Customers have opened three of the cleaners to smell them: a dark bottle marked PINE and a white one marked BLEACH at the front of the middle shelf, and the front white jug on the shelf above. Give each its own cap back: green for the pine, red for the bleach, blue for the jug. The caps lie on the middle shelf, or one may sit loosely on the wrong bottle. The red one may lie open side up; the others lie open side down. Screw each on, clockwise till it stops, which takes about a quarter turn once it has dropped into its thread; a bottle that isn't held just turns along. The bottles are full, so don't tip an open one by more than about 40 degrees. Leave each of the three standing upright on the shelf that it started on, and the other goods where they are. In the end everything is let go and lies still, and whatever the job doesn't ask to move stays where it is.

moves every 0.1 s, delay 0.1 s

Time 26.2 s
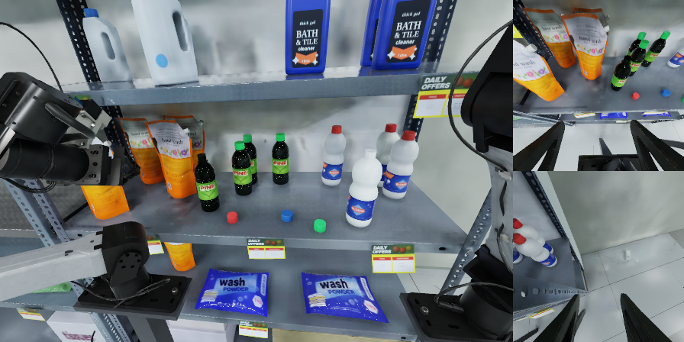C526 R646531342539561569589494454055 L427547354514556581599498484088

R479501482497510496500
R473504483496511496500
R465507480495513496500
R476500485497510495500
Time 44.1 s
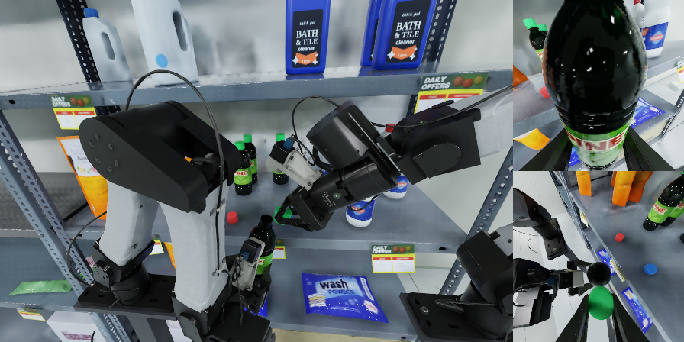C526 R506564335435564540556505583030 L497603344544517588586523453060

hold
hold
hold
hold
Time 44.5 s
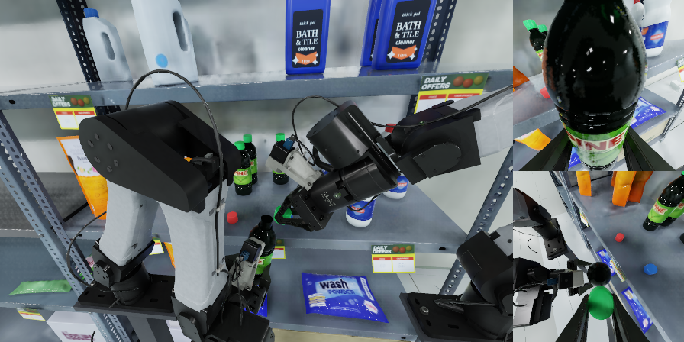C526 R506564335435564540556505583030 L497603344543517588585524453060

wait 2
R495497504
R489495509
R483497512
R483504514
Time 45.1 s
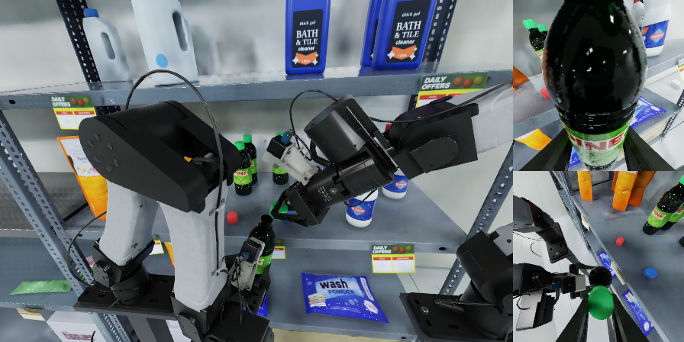C526 R504562336434563541556505583030 L497603344543517588585524453060

R489508510499500497490
R494511505500493496490
R497512502502485497490
R498513500503479496490
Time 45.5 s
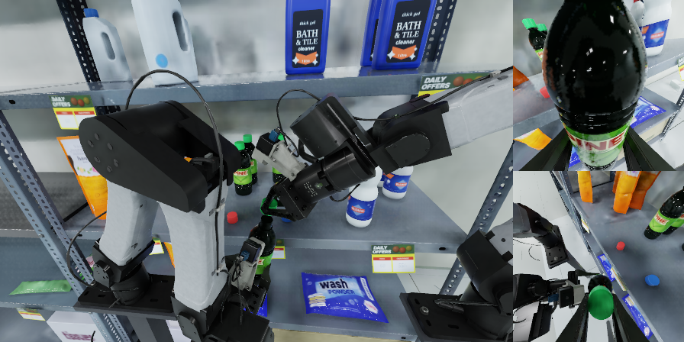C526 R500561339432562539554505584030 L497603344543518588585524453060

R500519496504475494490
R501523493504473493490
R502526491504472493490
R503528490503472492490
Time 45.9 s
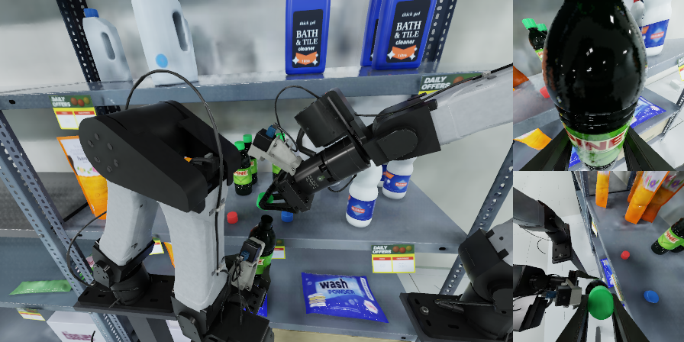C526 R498561340425560527532498595030 L497603344543518588585524453060

R503528489503471493490
R502527488503471493490
R501525487503471494490
R500518489501478496490
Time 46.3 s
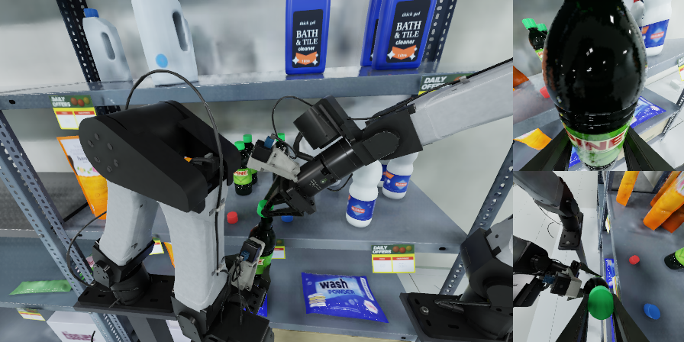C526 R499566339424563512510494599030 L497603344543518588585524453060

R499510492500486498490
R501509493499492498490 L501497500
R502510496498496498490 L501497500
R503510497497498497490 L501497500
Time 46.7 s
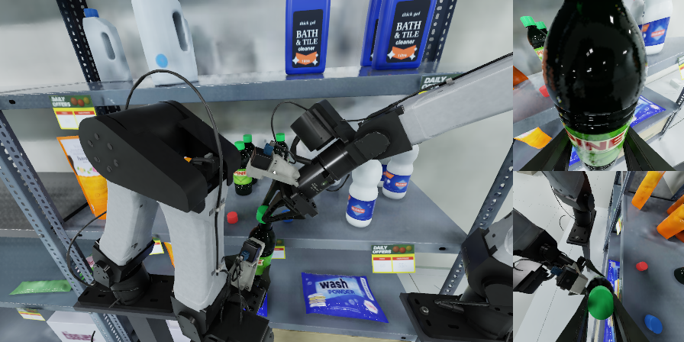C526 R499567336423563503496490599030 L497604344543519588585524453060

R503510498497499497490 L501498500
R503510498497500497490 L500498500
R503509499498500497490 L500497500
R503509499498500497490 L500497500
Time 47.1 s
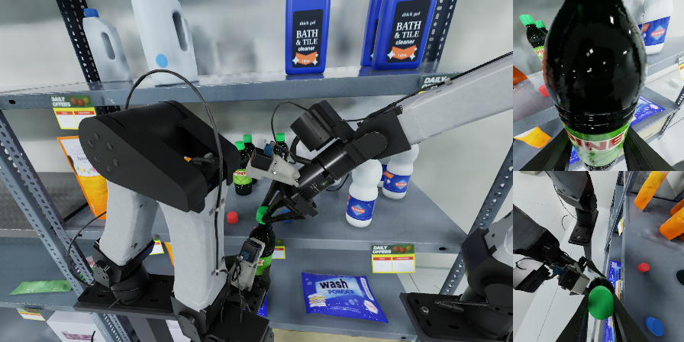C526 R499567336423563501494491599030 L497604344543520588585523453060

R502508499 L500496500
R502507499 L501496500502500498490
R502506498 L502495500502500497490
R502505498 L502494500503500497490
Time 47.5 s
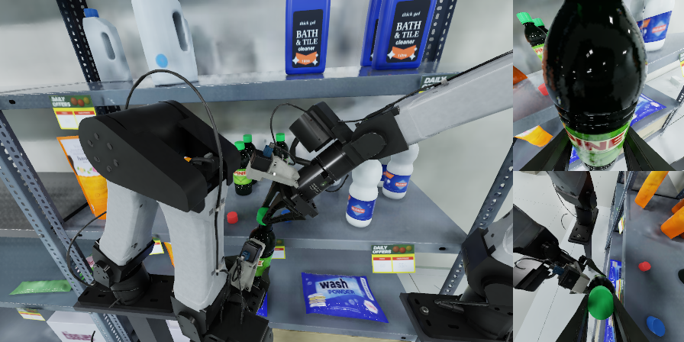C526 R499568336423564501494492600030 L497605344543521588585524452060

R502505498 L500494501504500498490
R502505498 L500493501504500498490
R502504498 L500493501504500498490
R502504499 L499493502505499499490
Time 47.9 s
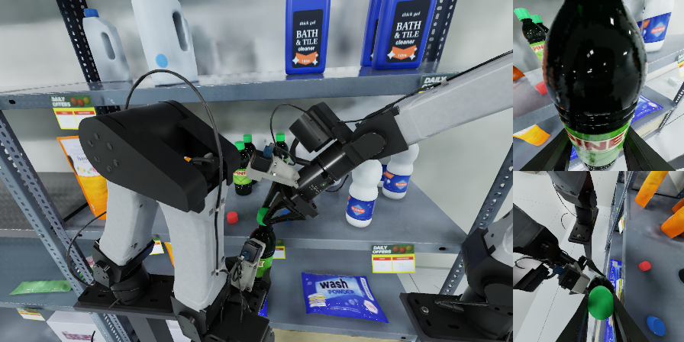C526 R499568336424565500494492600030 L497605344544522587585523452060

R501503499 L499492501505499499490
R501503499 L501492501504499497490
R501502499 L505492499503500493490
L505492499503500494490
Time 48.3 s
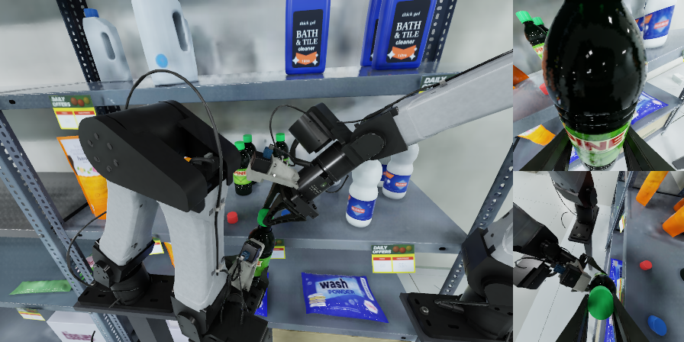C526 R499569336424565500494493600030 L496605344543523587585524452060

L501491501506500499490
L499490502507500500490
L500490502507500499490
L500490501506500498490
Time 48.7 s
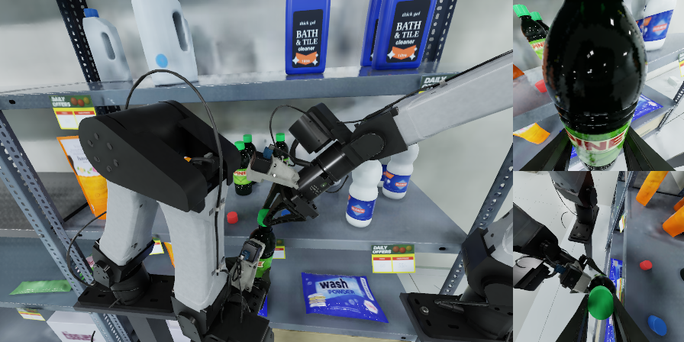C526 R499569336424565500494493600030 L497606344543523587585522452060

L500490501506500498490
R502494499 L501490501506500498490
R503487499 L501490501506500497490
R503480499 L501490501506500497490
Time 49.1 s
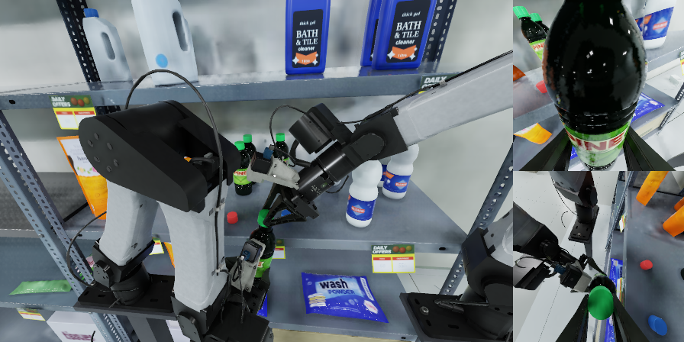C526 R500569335425566499494494600030 L496606344543524587584524452060

R500473501502500503490 L501490501506500496490
R497470503503500504490 L501490501506500496490
R495468505504501506490 L500490502506500497490
R494470506504504507490 L499491502506500499490
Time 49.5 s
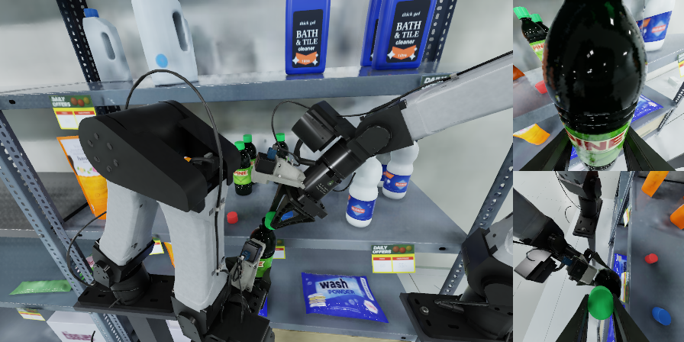C526 R503569334428569498494497600030 L497605344544522587585521452060

R494473506503507507490 L498493502505499500490
R497476505502514506490 L497495502504499500490
R499480504501520506490 L499497501
R502482504500524507490
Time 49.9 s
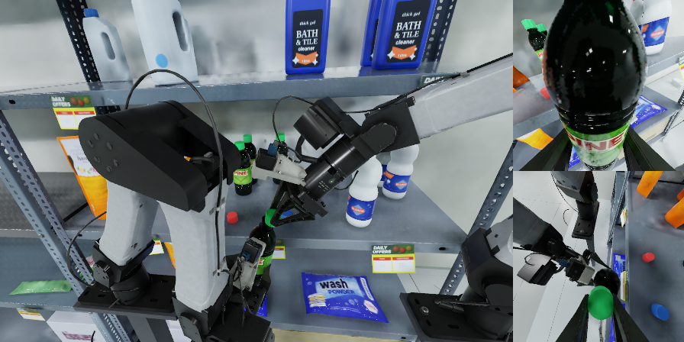C526 R503567333427569502500497600030 L497603344543518588585525454060

R504484507499528507490
R505485508498530506490
R505485509498531506490
R503484512499524506490
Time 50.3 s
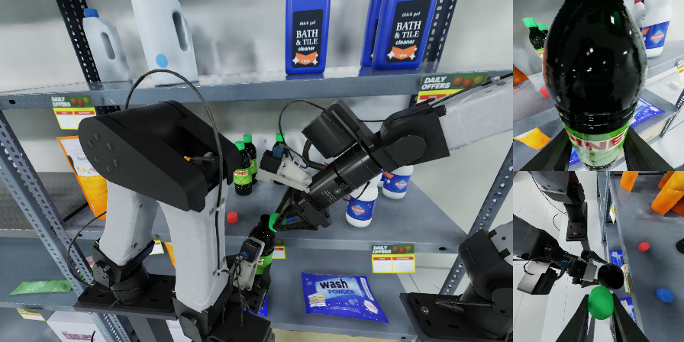C526 R504568331428568515520500598030 L497603344543518588586522454060

R503484513500525507490
R503483512500526507490
R502480513502522508490
R501477512502520509490
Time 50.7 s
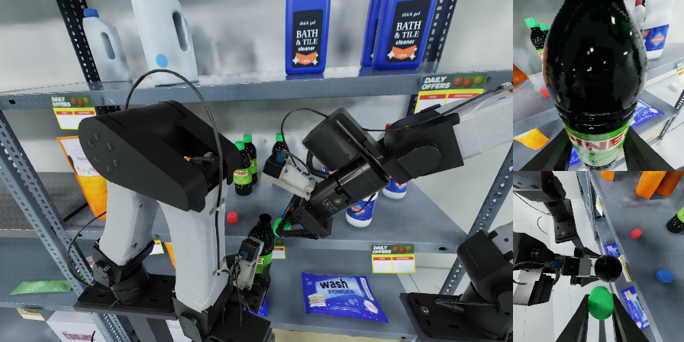C526 R506570332434570528542503591030 L497602344543516589586521454060

R502478510501519509490 L500503500
R499478508502515508490 L500503500
R499478509502511508490 L500503500
R498478509503508507490 L500503500
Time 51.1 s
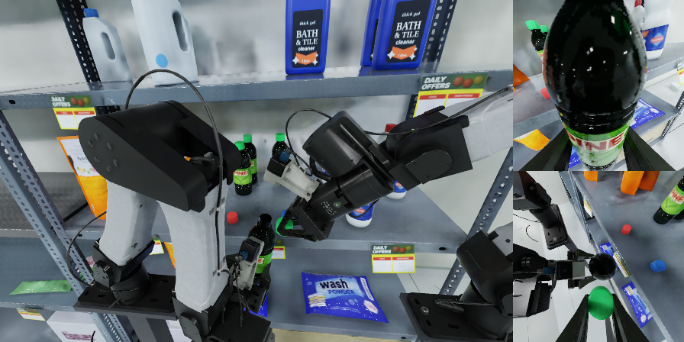C526 R507570333437570535552504585030 L497602344543516589586523454060

R497478507503505507490 L499503500
R496478506503504507490 L499503500
R495477505503503507490 L500503500
R495479505503502507490 L500503500
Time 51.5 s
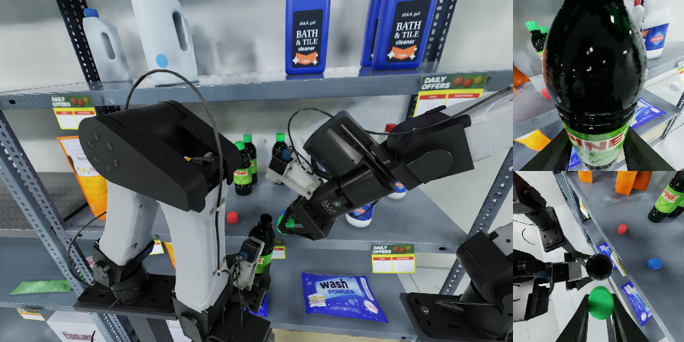C526 R507569334438569538555504583030 L497602344543516589586523454060

R494483504502501505490 L500503500
R494486503502501504490 L500502500
R494489502501500503490 L500502500
R496492501 L500502500
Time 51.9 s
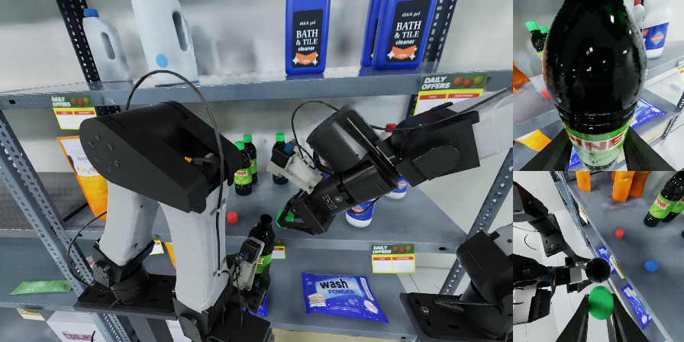C526 R507566335436566540556504583030 L497602344543516589586524454060

R497495500 L500502500
R498497500 L500502500
R499498500 L500502500
L500502500
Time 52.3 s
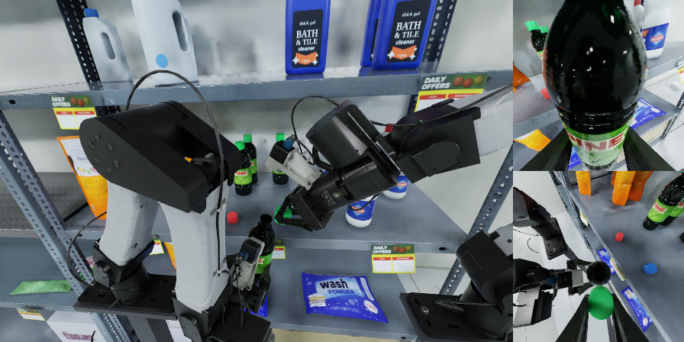C526 R506564335435565540556505583030 L497602344543516589586523454060

L499502500
L500502500
R494498504 L500502500
R489495509 L499502500
R484496513
R485502514
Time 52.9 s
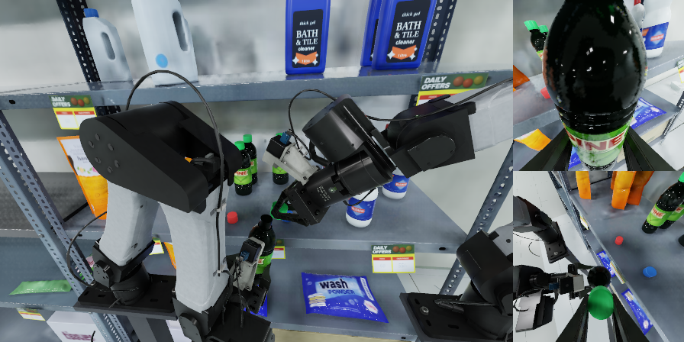C526 R503561338435563541557505582030 L497603344543517589586523454060

R489506509
R494509504501491498490
R497511501502484497490
R499514499504478496490
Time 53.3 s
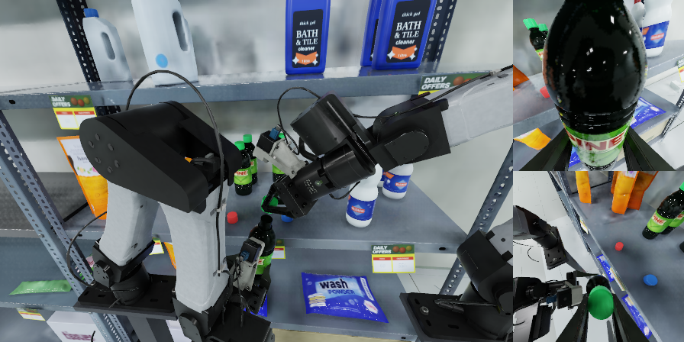C526 R500560341432562540553505584030 L497603344543517588586523454060

R500519494504474494490
R501524491504472493490
R502528489503471492490
R503528488503470492490
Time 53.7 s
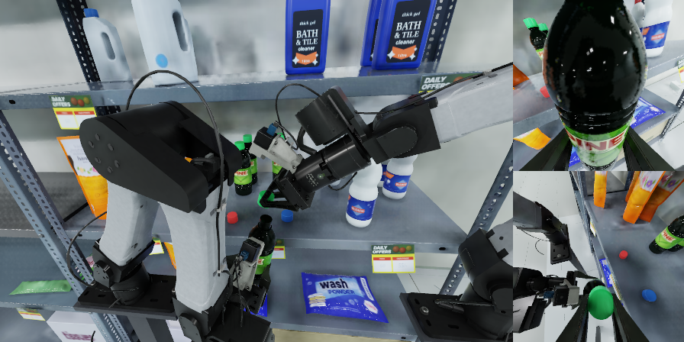C526 R499560342426561529537499593030 L497603344543517588586523454060

R503527487503470493490
R501525486503470494490
R500523485503470494490
R499517486502477496490
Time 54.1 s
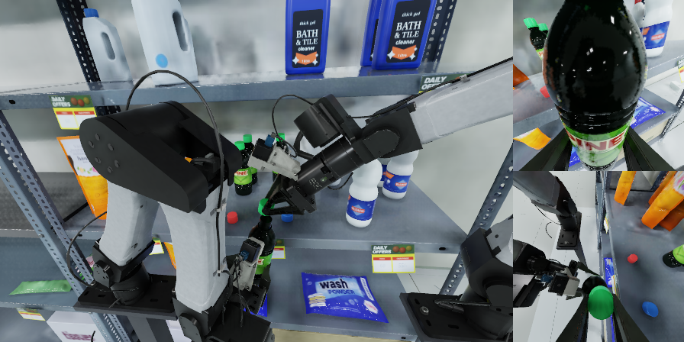C526 R500567339425565510508494599030 L497603344543518588586523454060

R498509490501484499490
R500507494499491499490 L501498500
R501507496498495499490 L501498500
R502507496498496498490 L501498500
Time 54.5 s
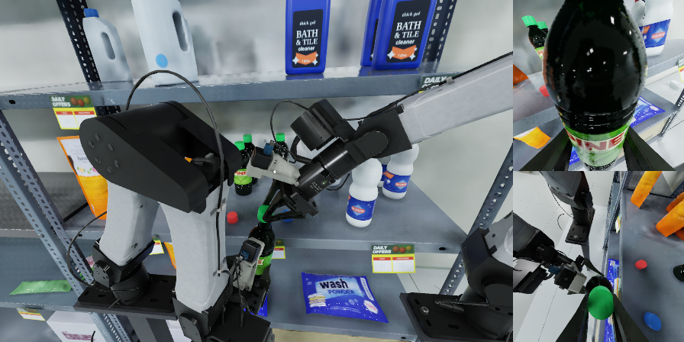C526 R499567337423564504497491600030 L497604344543518588586522453060

R502508496497497498490
R502507497498498498490
R501507498
R502506498 L500498500
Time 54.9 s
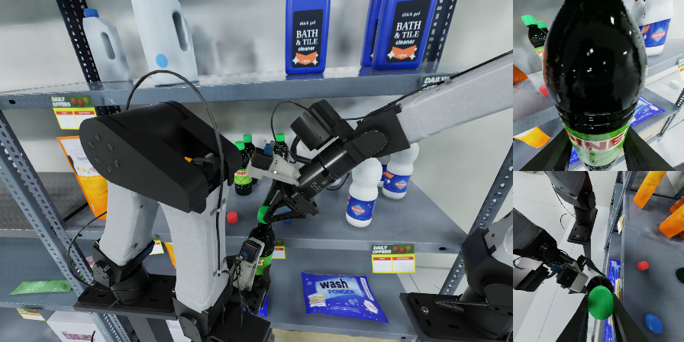C526 R499567337423564501495492600030 L497604344543519588586522453060

R502506498 L500497500
R502506498 L501497500
R502505498 L501497500
R502505498 L501496500
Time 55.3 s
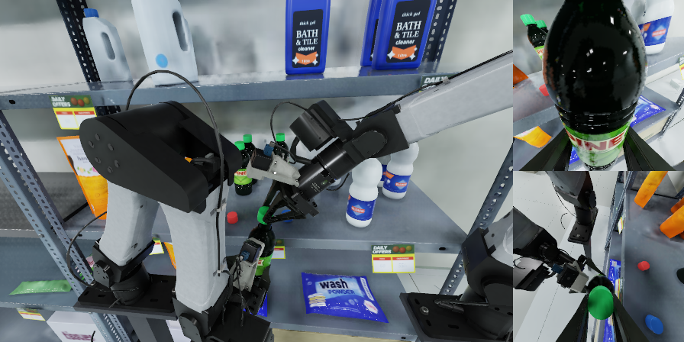C526 R499568337424565501494492600030 L497604344543520588585523453060

R502505499 L501496500
R502504499 L501496500
R502504498 L501496500
R502504499 L501495500
R501503499 L501495500
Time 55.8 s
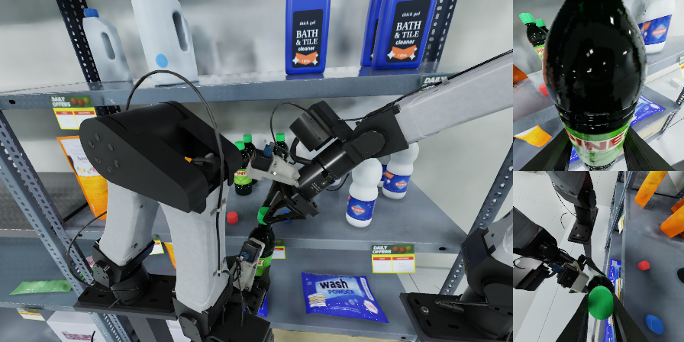C526 R499568337424565501494492600030 L497604344543520588585523453060

R501504499 L501495500
R501503499 L501495500
R502503499 L501495500503500498490
R502503499 L501494501503500498490
R501502499 L500494501503500498490
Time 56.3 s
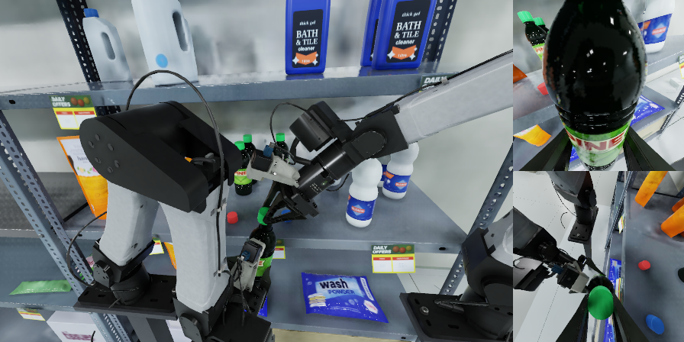C526 R499568336424565501494492600030 L497605344543521588585523453060

R501502499 L499494501503500499490
R501502500 L499494501504500499490
R501502500 L500494501503500498490
R501502500 L500494501503500498490
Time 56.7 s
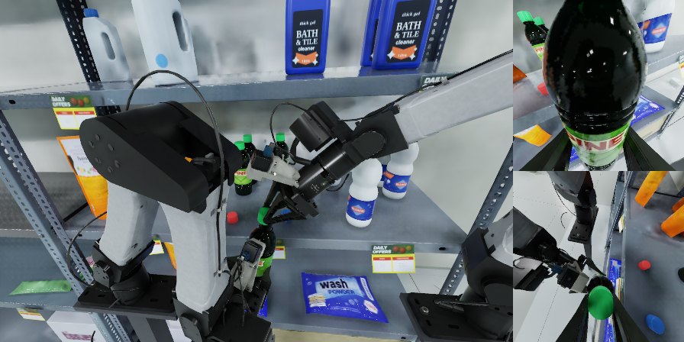C526 R499568336424565501494492600030 L497605344543521588585523453060

R501502500 L500494501503500499490
R501502500 L500494501504500499490
L500493501504500498490
L500493501504500498490
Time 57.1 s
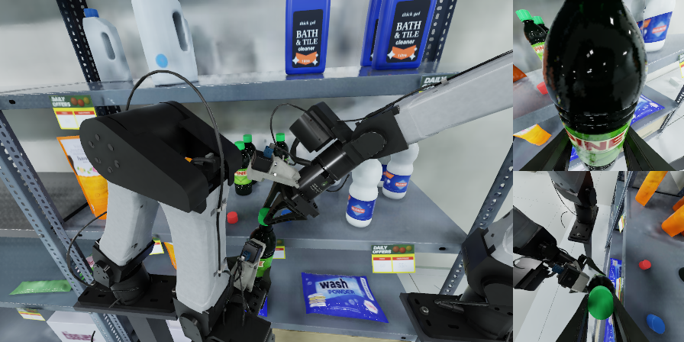C526 R500569336424565501494493600030 L497605344543522588585523453060

L500492501504500498490
R501493500 L500492501504500498490
R503486499 L500492501504500498490
R502479499 L500492502505500498490
R499471501502500503490 L500490502505500497490
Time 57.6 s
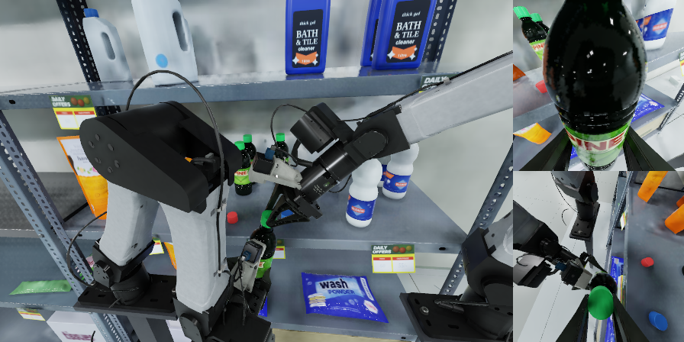C526 R502569335427568499494495600030 L497606344543523587585523452060

R496469503503500505490 L499490502506500498490
R494467505504500506490 L498490503506500498490
R494469505504503507490 L499491502505500498490
R494470506504506508490 L499493501504500499490
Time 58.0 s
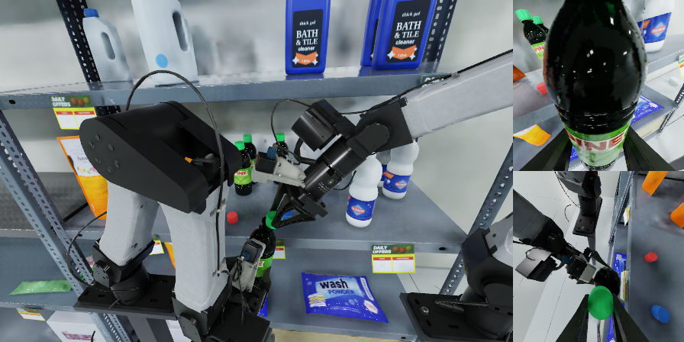C526 R503569334429570498494497600030 L497605344543521588585523453060

R496473505502514508490 L500494501503500499490
R498477504501520508490 L501497500
R501481503500524507490
R503484506499527507490
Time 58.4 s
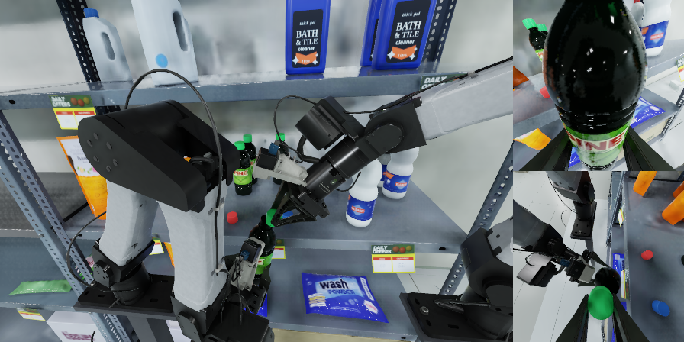C526 R503567333427568505505498600030 L497603344544518588585524453060

R504485508499529506490
R505485508499530506490
R503484511500524506490
R504485513500525507490
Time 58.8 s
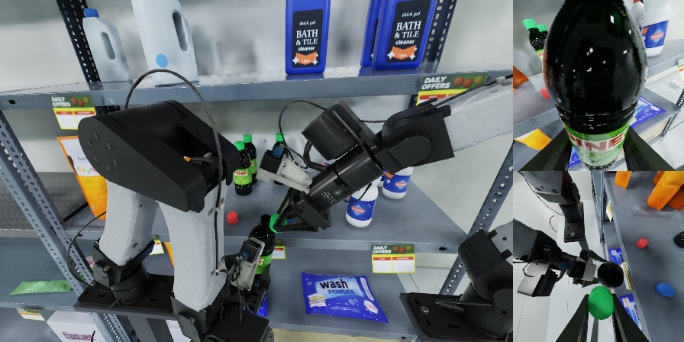C526 R504568331429569517526502597030 L497603344544518588585524453060

R504485512501526507490
R504485511501522506490
R503484512501520507490
R502482511502520507490
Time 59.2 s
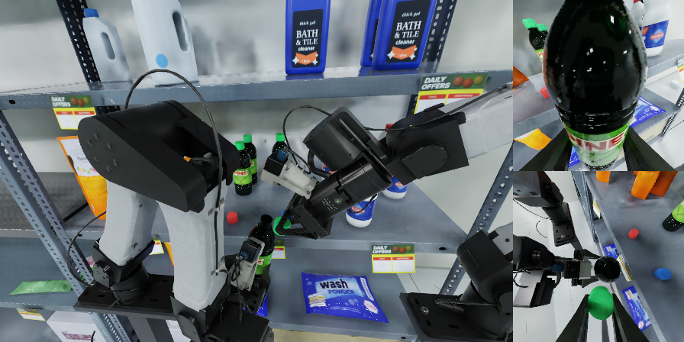C526 R506569332434569529543504590030 L497603344544517588585524453060

R500480508502515507490
R498478509503511508490 L500502500
R497477510503507508490 L500503500
R496478507503504507490 L500503500
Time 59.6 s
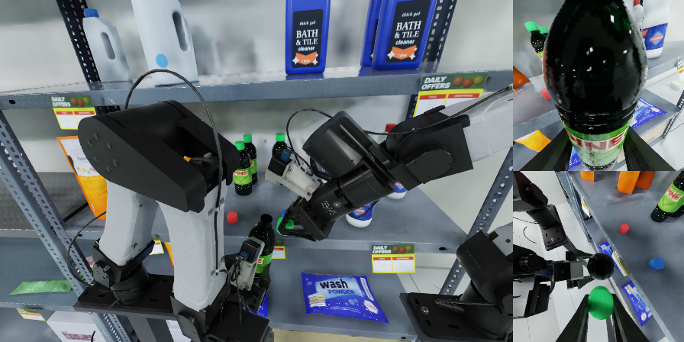C526 R507570333438570536554504584030 L497602344544516588585524453060

R495478506504503507490 L499503500
R495478506504503507490 L499503500
R495479505503502507490 L499503500
R494482504502501506490 L500503500
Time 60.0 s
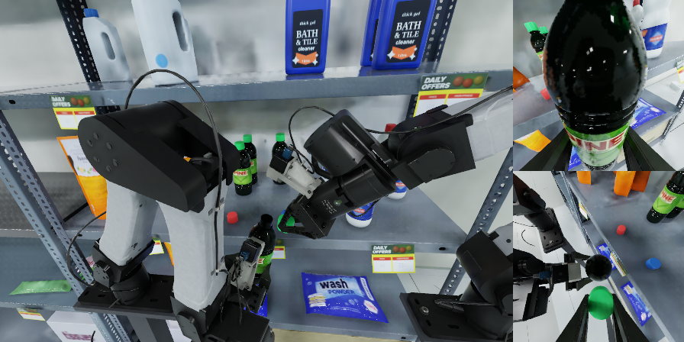C526 R507568335437568539556504583030 L497602344544516588585524453060

R495486502502501504490 L500503500
R495490502501500503490 L499503500
R495490501 L499503500
R496493500 L500503500
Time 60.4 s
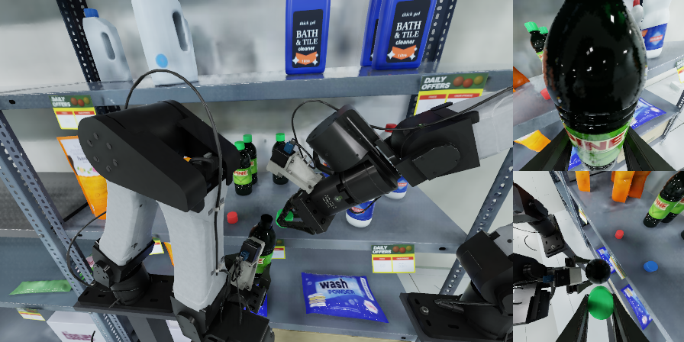C526 R507565335436566540556504583030 L497602344544516588585524453060

R498496500 L500503500
L500503500
L500503500
L500502500
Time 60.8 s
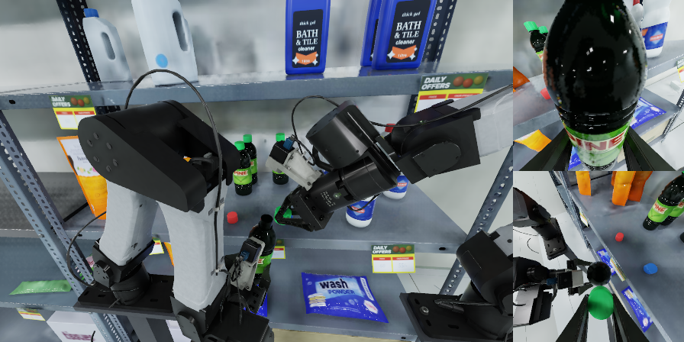C526 R506564335435565540556505583030 L497603344544517588585524453060

hold
hold
hold
hold
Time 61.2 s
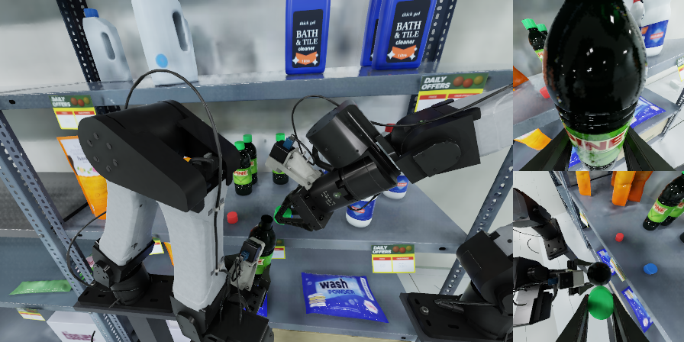C526 R506564335435565540556505583030 L497603344544518588585524453060

R494498504
R487495510
R482498515
R483505515
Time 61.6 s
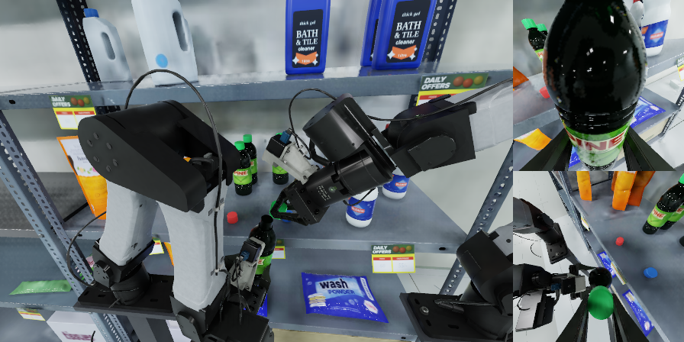C526 R502561338434563541556506582030 L497603344544518588585524453060

R489510511500499497490
R494511506501492496490
R498513503503485496490
R498514500504478496490
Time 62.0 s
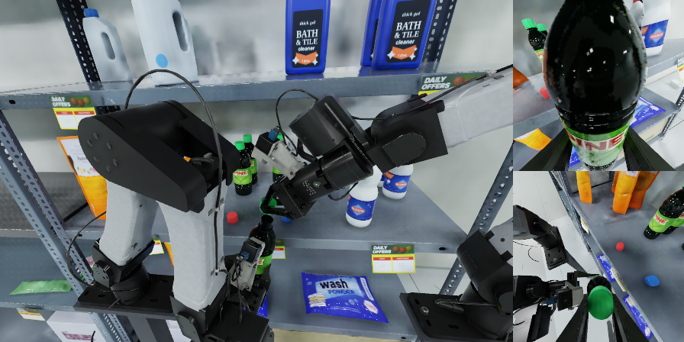C526 R499561341432562539553505585030 L497603344544518588585524453060

R499519496504474494490
R501524492504472492490
R502526490504471492490
R502525490504471493490
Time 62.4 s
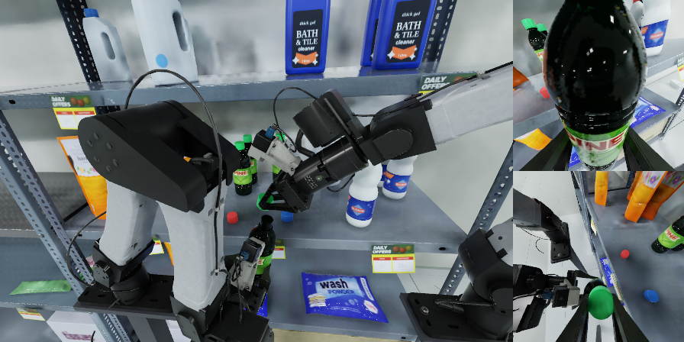C526 R498562341426562526533499595030 L497603344544518588585524453060

R501525490504471494490
R501524488504471494490
R500522487504471495490
R500516489502478496490
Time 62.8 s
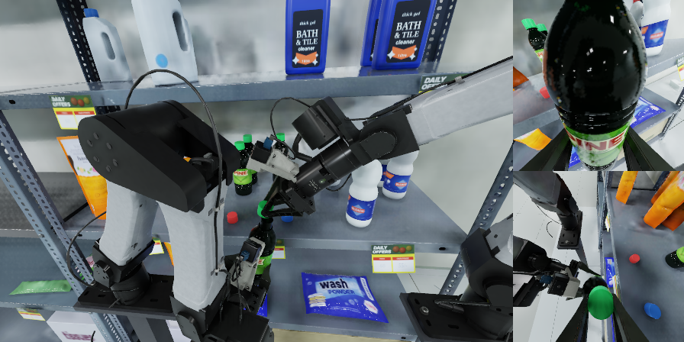C526 R499567339424564509507494600030 L497603344544518588585524453060

R500512492501486497490
R502512494500492497490
R503512496498495497490
R503512497498497497490
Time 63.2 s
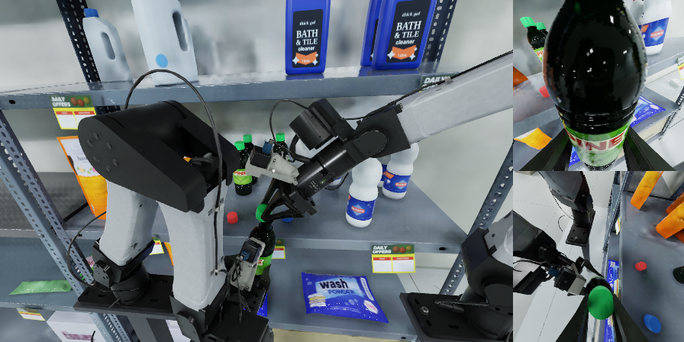C526 R498567337423564503496491599030 L497604344544519588585524453060

R504512497497498497490
R504512497497499497490
R504512498498500497490 L500498500
R503511499498500497490 L500497500
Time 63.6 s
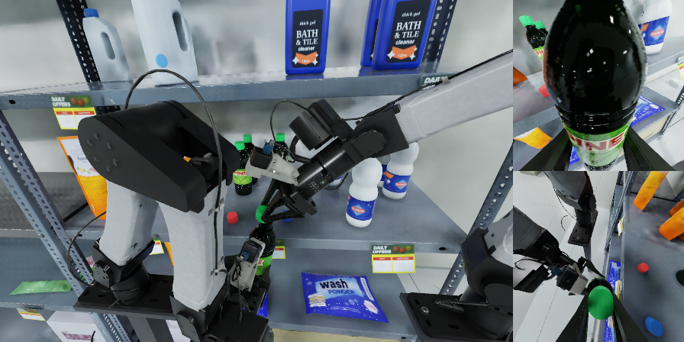C526 R499567336423563501494492599030 L497604344544520588585524452060

R503510499499501497490 L500496500
R504509499499501497490 L500496500502499498490
R504507499 L501494500503499497490
R503506500 L504494499502500495490
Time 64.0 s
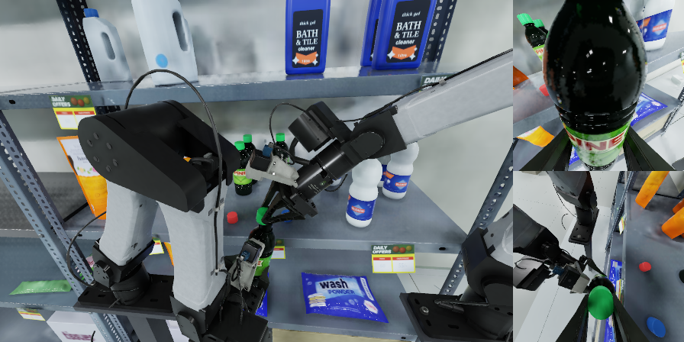C526 R499568336424564500494493600030 L496605345543521588584526453060

R502505500 L505494499502500495490
R502505499 L502493500504500499490
R502504499 L499493502506500501490
R502504499 L501493501505500499490
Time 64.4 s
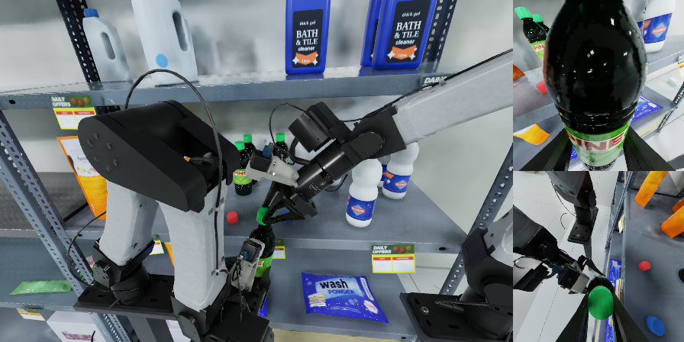C526 R499568337424565501494492600030 L497605344543522587585522452060

R501503499 L501493501505500498490
R501503499 L500492501505500499490
R501503499 L500492501505500499490
R501502499 L500492501505500498490
